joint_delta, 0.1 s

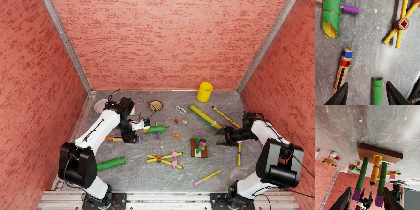R joints -18 92 59 -61 -44 64, 279 -274 106, 17 66 -73, -97 -2 -24, 44. L joints -17 91 77 -71 13 54, 270 182 143, -1 -23 -97, -95 -31 8, 58. Camera -116 61 883, 63 -1 -77, 0 -100 1

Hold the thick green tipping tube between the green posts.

R487493490525513419501 L526558529563595558501
